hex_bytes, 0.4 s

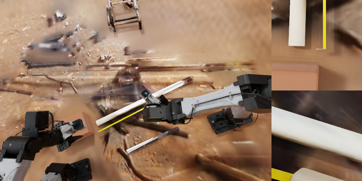R 13 807 187, -35 84 41, 72 -4 69, 74. L -307 707 53, 42 88 21, 43 1 -90, 34. Camera 856, -8 95 31, 100 9 0

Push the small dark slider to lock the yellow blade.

78286B8397DE7D77D658F8227DE7F5800800800A45
